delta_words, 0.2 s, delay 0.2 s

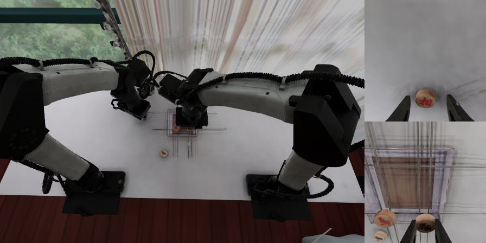R 23 565 232, -1 100 1, 100 1 1, 24. L -179 596 296, 0 100 0, 88 0 -48, 47. Camera 614, -1 91 41, 100 1 0

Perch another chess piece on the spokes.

R left 3 down 2 near 1 cw 1 close 7 L left 5 down 1 cw 1 open 1
